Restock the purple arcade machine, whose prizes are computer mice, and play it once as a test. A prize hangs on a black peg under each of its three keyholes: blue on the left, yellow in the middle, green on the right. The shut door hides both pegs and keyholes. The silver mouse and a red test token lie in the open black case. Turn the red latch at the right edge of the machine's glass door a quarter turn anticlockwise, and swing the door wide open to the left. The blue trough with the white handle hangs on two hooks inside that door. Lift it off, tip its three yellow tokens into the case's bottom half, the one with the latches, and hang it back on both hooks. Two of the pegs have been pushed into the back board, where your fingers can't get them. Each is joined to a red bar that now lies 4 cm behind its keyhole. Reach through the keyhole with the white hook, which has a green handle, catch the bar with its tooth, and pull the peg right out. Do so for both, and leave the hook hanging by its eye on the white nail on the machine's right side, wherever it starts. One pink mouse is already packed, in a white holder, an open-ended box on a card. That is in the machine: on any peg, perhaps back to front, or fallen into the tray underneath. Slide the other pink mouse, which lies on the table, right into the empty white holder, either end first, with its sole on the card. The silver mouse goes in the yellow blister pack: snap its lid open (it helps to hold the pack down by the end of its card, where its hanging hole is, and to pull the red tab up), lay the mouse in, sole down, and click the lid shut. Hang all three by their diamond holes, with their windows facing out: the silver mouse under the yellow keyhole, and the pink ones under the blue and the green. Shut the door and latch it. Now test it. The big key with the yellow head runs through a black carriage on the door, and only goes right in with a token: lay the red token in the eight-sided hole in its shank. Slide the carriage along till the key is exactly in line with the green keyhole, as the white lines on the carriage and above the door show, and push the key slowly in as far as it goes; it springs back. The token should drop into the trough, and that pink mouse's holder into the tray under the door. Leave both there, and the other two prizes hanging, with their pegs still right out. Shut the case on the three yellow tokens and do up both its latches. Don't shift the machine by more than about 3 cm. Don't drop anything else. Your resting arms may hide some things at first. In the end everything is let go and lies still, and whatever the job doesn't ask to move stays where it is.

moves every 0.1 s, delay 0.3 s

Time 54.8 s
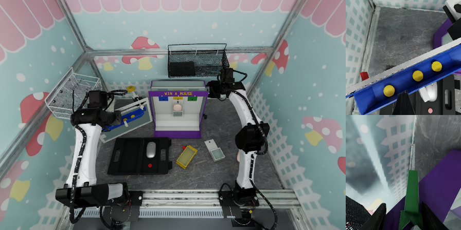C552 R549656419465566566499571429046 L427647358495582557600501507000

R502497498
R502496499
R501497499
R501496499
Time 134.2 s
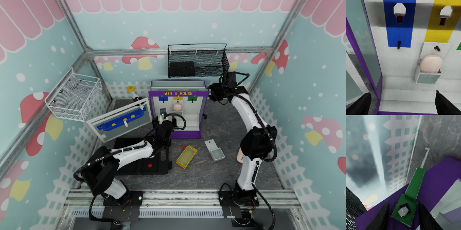C552 R552656414468563571510576436041 L490671379500521598600499500087

R502501499499500499509 L522506513518498497500
R501501499499500500505 L524508512517498497500
R501502499 L519503509514498497500
R501502499499499500513 L515506513508499499500
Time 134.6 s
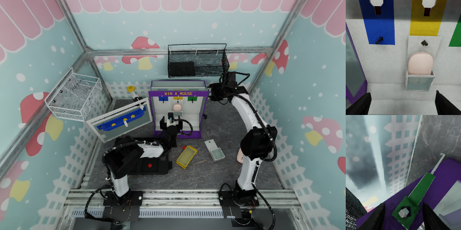C552 R552655414470563571510576436053 L499680385501507600600501499087

R501502498499499500513 L511509518504499501500
R500503498499499500507 L511514521501500502500
R502498489498498499500 L506516515499500503500
R505494481497498499500 L500511509499500503500
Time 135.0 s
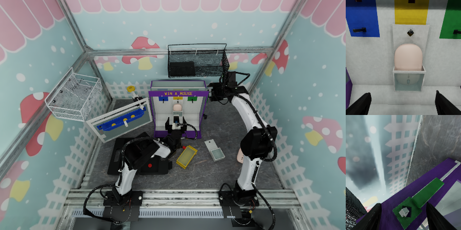C552 R552656414470564571510576436066 L506685388501499600600501499087

R508488475497498499500 L499504505
R508485475 L500502505
R509489478 L500502504
R506499484497499500500 L500502504
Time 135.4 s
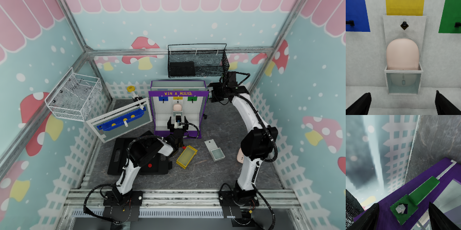C552 R553654411470565570512575435066 L507688390501499600600502499087

R504505488496499500500 L500503504
R503507491496499501500 L500503503
R504505492497499501500 L500502501
R504501492498500502500
